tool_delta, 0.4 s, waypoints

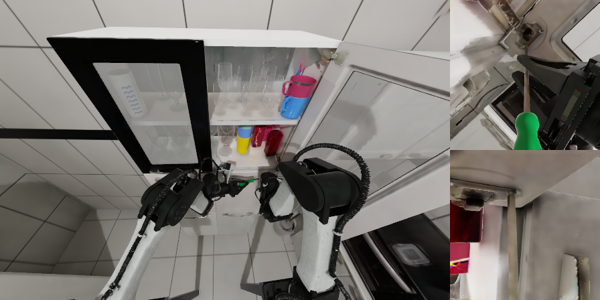R 232 576 385, 33 38 87, 12 89 -43, 20. L 106 570 339, 95 5 32, 26 -69 -68, 19. Camera 582, 1 72 70, 100 -2 0

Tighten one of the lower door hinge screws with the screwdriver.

R501497500501501500501 L503500504501501592481
